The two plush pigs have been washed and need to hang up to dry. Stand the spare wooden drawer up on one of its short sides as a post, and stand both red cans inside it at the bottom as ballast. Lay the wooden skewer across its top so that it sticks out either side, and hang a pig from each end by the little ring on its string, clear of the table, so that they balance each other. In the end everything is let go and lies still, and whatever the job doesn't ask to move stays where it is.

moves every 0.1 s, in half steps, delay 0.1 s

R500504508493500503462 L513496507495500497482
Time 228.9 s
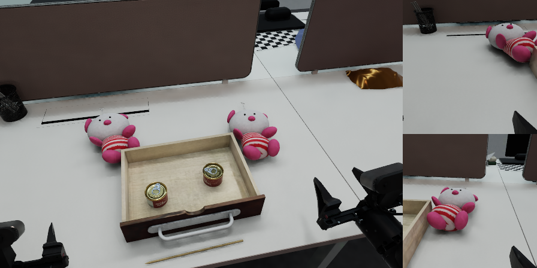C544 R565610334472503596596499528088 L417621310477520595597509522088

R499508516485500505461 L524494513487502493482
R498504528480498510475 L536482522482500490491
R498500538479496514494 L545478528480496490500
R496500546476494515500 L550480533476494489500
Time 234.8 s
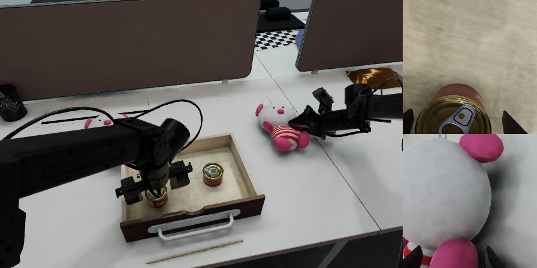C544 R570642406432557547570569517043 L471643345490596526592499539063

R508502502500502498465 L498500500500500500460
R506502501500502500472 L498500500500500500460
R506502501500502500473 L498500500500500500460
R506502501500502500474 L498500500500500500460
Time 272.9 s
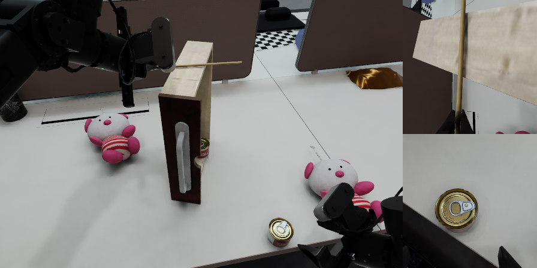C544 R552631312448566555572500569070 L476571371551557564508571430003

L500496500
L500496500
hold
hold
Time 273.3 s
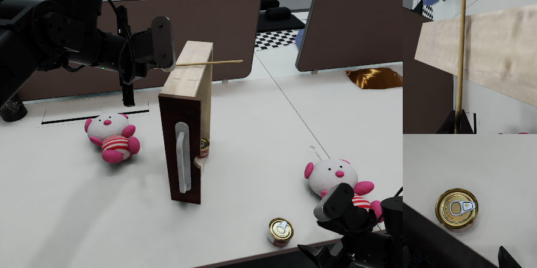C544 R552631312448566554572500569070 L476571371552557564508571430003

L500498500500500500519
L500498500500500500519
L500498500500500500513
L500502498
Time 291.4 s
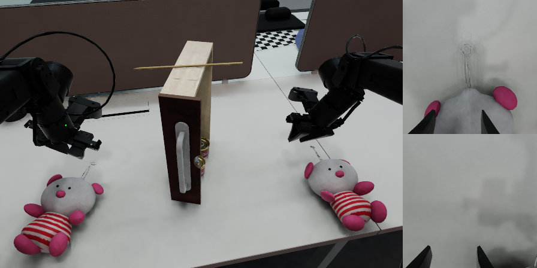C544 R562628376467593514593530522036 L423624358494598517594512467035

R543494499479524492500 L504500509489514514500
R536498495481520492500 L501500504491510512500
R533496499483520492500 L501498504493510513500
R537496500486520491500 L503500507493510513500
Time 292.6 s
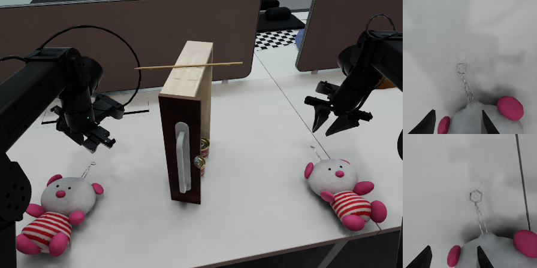C544 R577625379476597502596524488036 L428625365483598510584520449035

R511500494495504497500 L496496497496502507500
R507500495 L495494495497500505500
R505502495 L495496495
R504502493 L495496495
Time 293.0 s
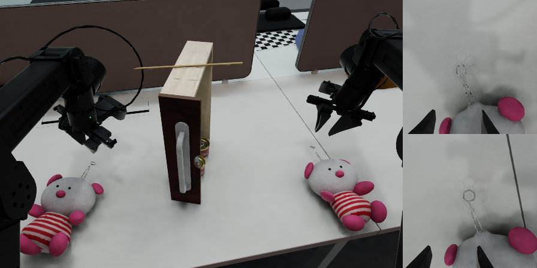C544 R579625380477597501596523485036 L428625365482598510583520447035

R503502495 L495498495
R503502495 L496498497
R503502495
R503500496
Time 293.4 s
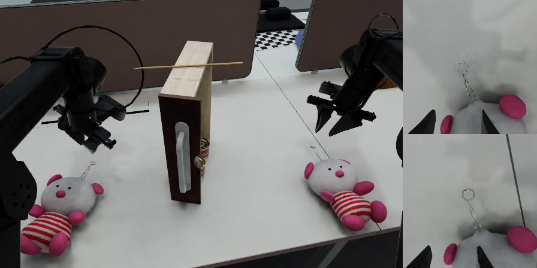C544 R579625379477597500596523485036 L427625365481598509582521447035

hold
hold
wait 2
R500524510501502494500 L497526505500498498500
R498550520502504488500 L494552511501494496500
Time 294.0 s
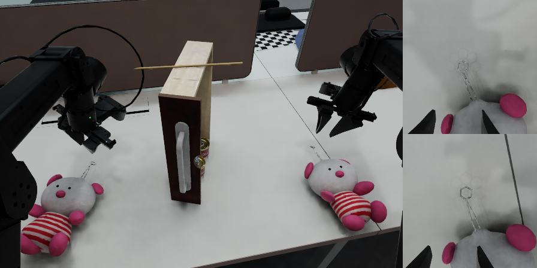C544 R579625379478597500596522485036 L427625365480598509582521447035

R497562524505504487500 L490564516501492496500
R497558522504502489500 L490558518503492496500
R500544520504502491500 L495546515503494496500
R499536514503502495500 L496536511503496496500
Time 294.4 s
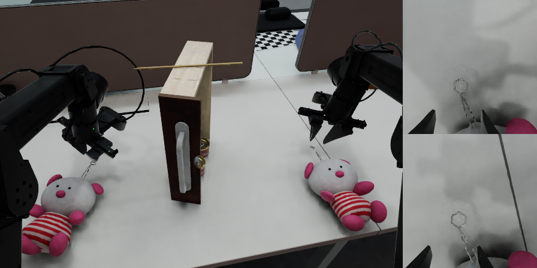C544 R579635382485599501598515483036 L425636366480598507584520450035

R496532507 L496530507
R497528504 L497524505
R497522504 L497520505
R497518504 L497518504
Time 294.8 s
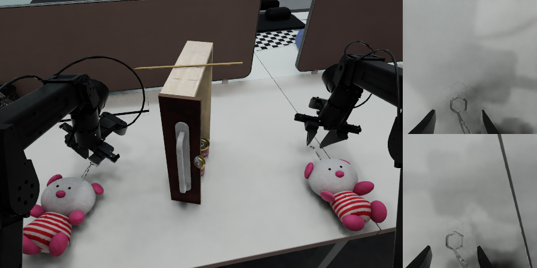C544 R578641383487599502598513483036 L425641367481598507584520450035

R497518504 L497518504
R498520502 L497518504
R498516502 L500512502
R500510502 L500508502
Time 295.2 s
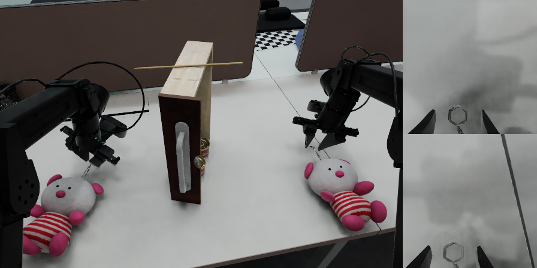C544 R578643383487599502598513483036 L424644368481598507585520451035

R500504502 L502504502
R500502502500500500471 L502500500501500496470
R500498500500500500471 L502496500501500496470
R500500500500500500484 L502496500500500498485
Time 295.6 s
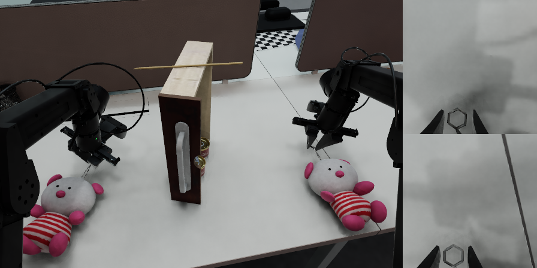C544 R578643383487599503598514483018 L424645368481598508585520451017

R500500500500500500494 L500498500500500498493
R500500500500500500495 L500498500500500498494
R500500500500500500495 L500498500500500498494
hold
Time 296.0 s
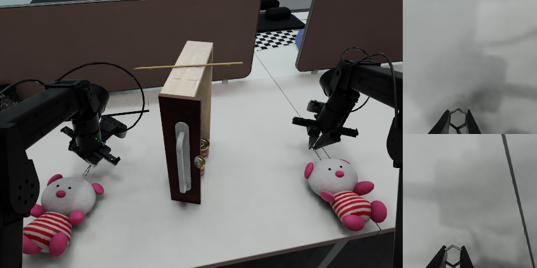C544 R578643383487599503598514483012 L425645368481598508585520451012

hold
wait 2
R500472500 L500470498
R498444500 L500442498
R484428497508494510490 L508422500510506490490
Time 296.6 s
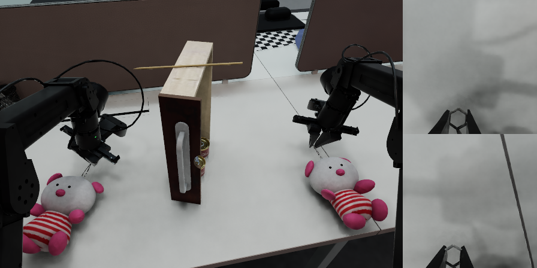C544 R578640384487599503598514483012 L425642368482598508585519451012

R471424490517488518490 L515416497521512480490
R460430494525484526490 L522428501526518475490
R459442500529482527490 L523444507528518475490
R459452502529482527490 L527454510528520473490
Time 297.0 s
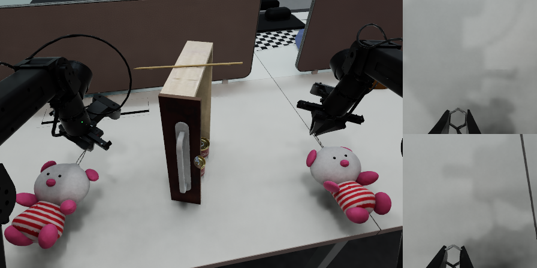C544 R574628382478597511597523489012 L427628367493598519584516448012

R458452504529480528490 L527452510528520473490
R456450503531480529490 L528448512530520474490
R458448504531480529490 L527446510530522474490
R456442503531480527490 L529442510530522472490
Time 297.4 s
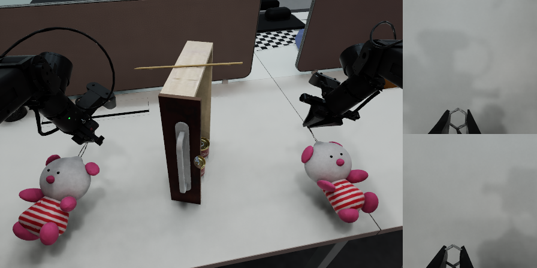C544 R566619382459588525591541506012 L432619368515592536579511440012

R459440502533480527490 L527438510530522472490
R457438499533480529490 L529434508530522474490
R459438502533480529490 L531434507530522474490
R457438501531480529490 L534434505532522472490
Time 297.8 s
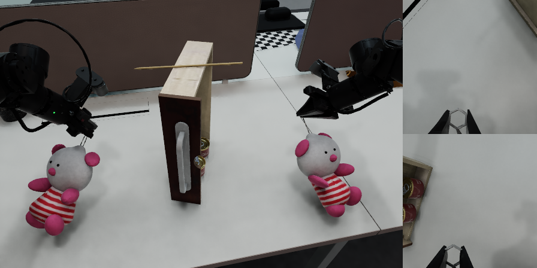C544 R559610381442574534582553523012 L436608368535581548573509432012

R455438499533480529490 L536436505533522470490
R456438497532480531490 L535438507533520470490
R454440496532480531490 L537440508533518470490
R454442496532480531490 L538444506533518470490
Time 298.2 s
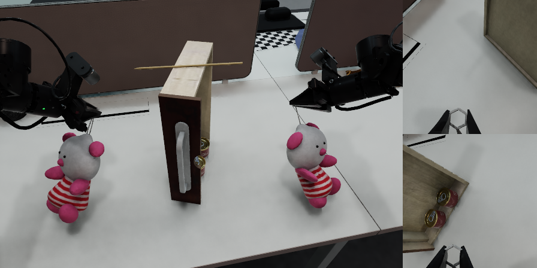C544 R552600381427557539569560541012 L441598368553564556566510426012

R452444496532482531490 L540444506535518470490
R454444496534482532490 L538446506533518470490
R456444495535480530490 L534446505533520468490
R460444494535478528490 L530448502533522470490
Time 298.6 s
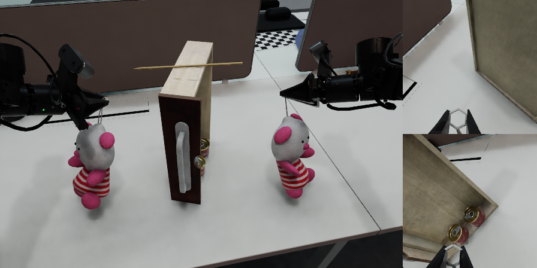C544 R545594380417539540555562556012 L447591369567545559561513422012

R463444492533476527490 L527448499534524472490
R469444492534474525490 L521448498534526474490
R473446490534470523490 L515450497532530476490
R478452489533468519490 L507456495529532479490
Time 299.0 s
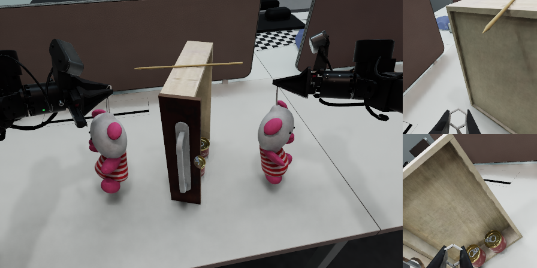C544 R538584379407515533535556575012 L452583369581519555552519417012

R480456488532468515490 L502462492526534483490
R480454488530468512490 L502460492527536487490
R482452488531468510490 L504458493527538489490
R478462487525474507490 L509468494522532494490
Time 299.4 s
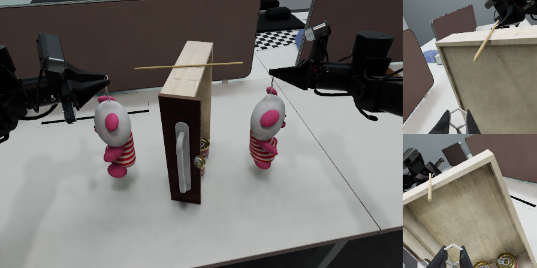C544 R535577378401501516515545588012 L452576369592502539537527411012

R474468486522478504490 L514476493515524497490
R471478490516486503490 L521484496509512498490
R475486493510494502490 L525490499506506499490
R478492496506498501490 L524494503504504499490
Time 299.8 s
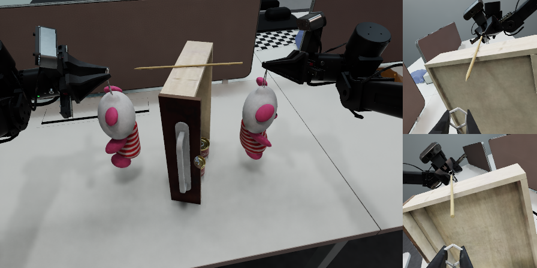C544 R530573376400497503502536593011 L454573368597497526525534409012

R482494500 L517496508
R489492502506500501490 L511496506
R489492502506502501490 L511496506
R487492501506502501490 L515498507
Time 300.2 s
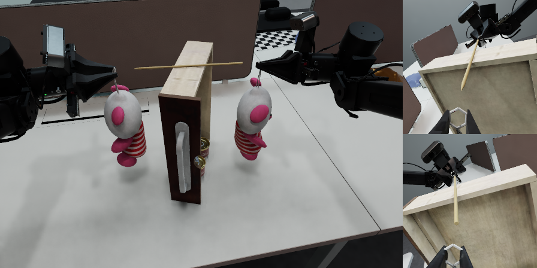C544 R527572375400497501500537593011 L457572368597497524523535409012

R483496503 L517496508
R487494501506502501490 L513494505
R493492503506502501490 L507494504
R497492504506502501490 L504494503
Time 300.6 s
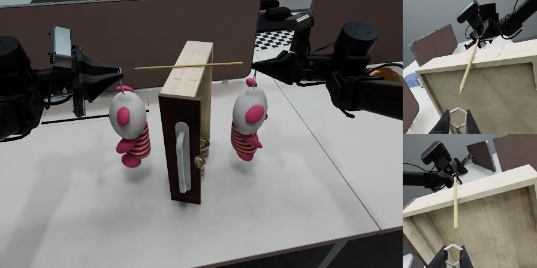C544 R525573375400497501500537593011 L460573369597497524523533409012

R500494502506502501490 L502492502
R500494502506502501490 L502492502
R500494502506502501490 L502492502
R500496502 L502494502
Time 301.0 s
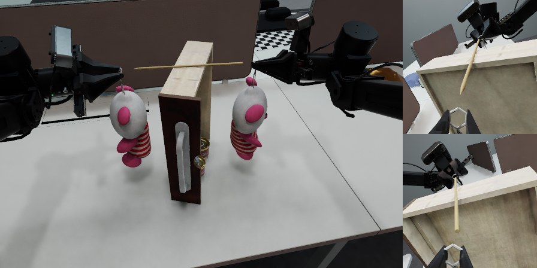C544 R525572375400497501500536593011 L460573369597496524524534409012

L500496500
hold
hold
hold
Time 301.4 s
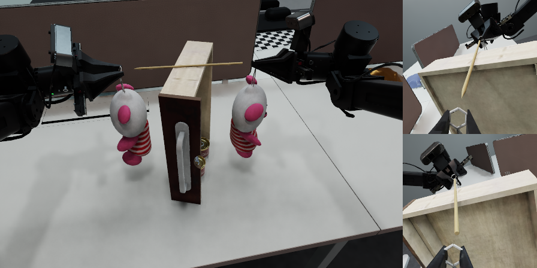C544 R525572375400496502500534594011 L460572369597496525524535410012

hold
R498502502 L502502502
R495504503 L505504505
R493504503 L507506506498502500490
R493504505498498500490 L507508506
R487502501500496500490 L509510504496504499490
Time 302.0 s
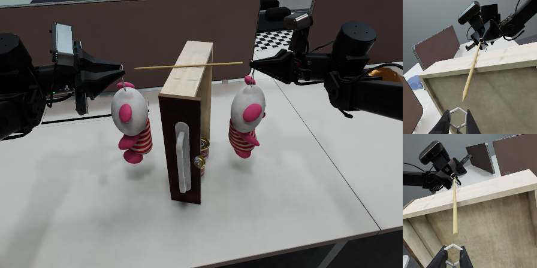C544 R524572376400496501500534594011 L461572369597496524524536410012

R482502500500494500490 L512508502
R476500497502494500490 L514506503498504500490
R478498497502494500490 L516506503498504500490
R478498497502494500490 L515508505498506500490
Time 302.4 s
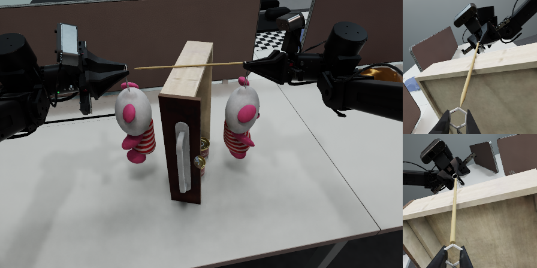C544 R520573375400496498497534594011 L463572370597496522522536410012

R480498498502494500490 L517508506498506500490
R482498498502494500490 L520508504498506500490
R482498498 L522506501498506500490
R486498499502496498490 L520506502498506500490
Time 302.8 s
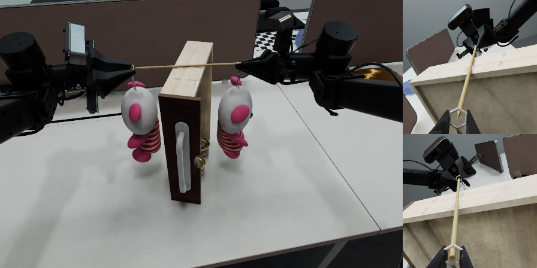C544 R516573375400496495494533594011 L466572370598496520520537409012

R488498500 L518506504498506500490
R492500500500496500490 L511508504
R494502501 L512508502
R494498499 L512506502498504500490
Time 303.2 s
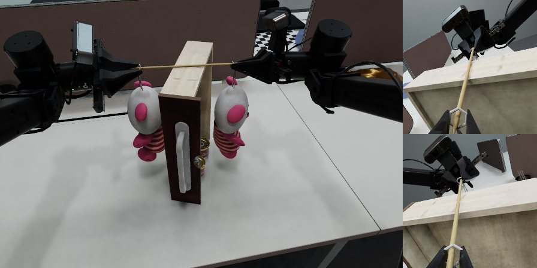C544 R514572375400496493492533594011 L469572370598495517518537409012

R495498497 L514506503
R494498499 L512508502500504500490
R496498499 L507508504
L504508503
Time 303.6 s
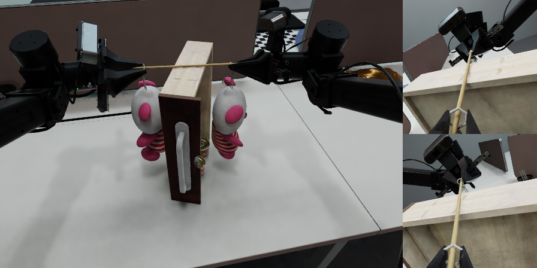C544 R513572374400496492491533594011 L471572371599495515516538409012

L502506500
L502506500
L502506502
L502506500
L500504500
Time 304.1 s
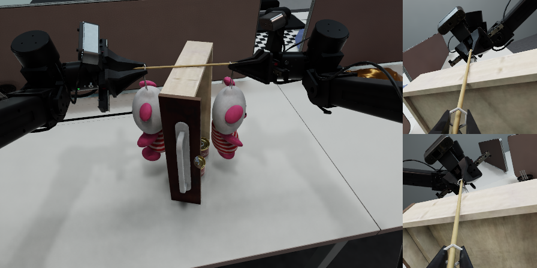C544 R513572374400496492491533594011 L472572371599495515516537409012

hold
hold
hold
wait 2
R500500500502498500525 L500502500498500500524
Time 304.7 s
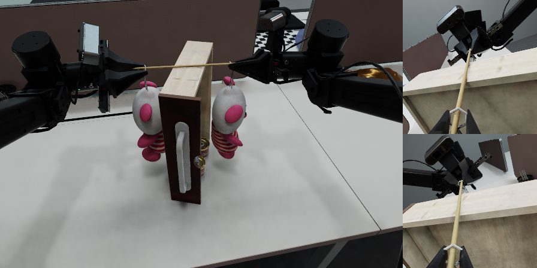C544 R513572375400496492491533594011 L472573371599495514515537408012

R500500500500498500525 L500500500498500500524
R500500498500498500518 L500500500500500500517
hold
hold
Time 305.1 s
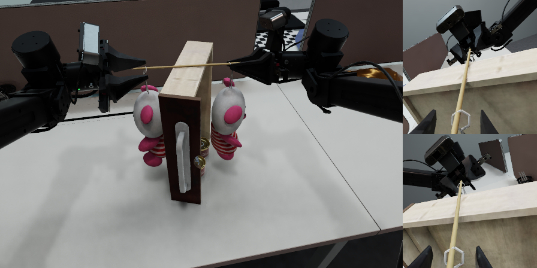C544 R513572375400496492491532594035 L472573371599495514515537408034

hold
hold
hold
hold
